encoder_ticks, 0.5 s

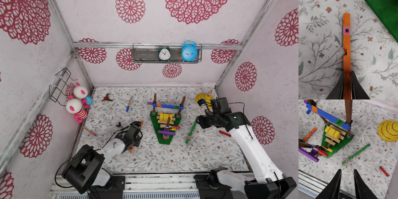R joints 11 71 74 -64 -8 -8, 281 -227 234, 46 21 -86, 38 -93 -2, 29. L joints -33 83 31 -9 -6 -14, 264 158 18, 47 -16 -87, -33 -94 0, 17. Camera -93 83 909, 62 -3 -79, -2 -100 2
2173,2856,2889,1325,1960,1957,29,1669,2993,2401,1940,1976,1888,17

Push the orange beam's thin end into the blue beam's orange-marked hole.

2285,3128,3236,1266,1772,1689,30,1669,2991,2401,1936,1976,1888,0
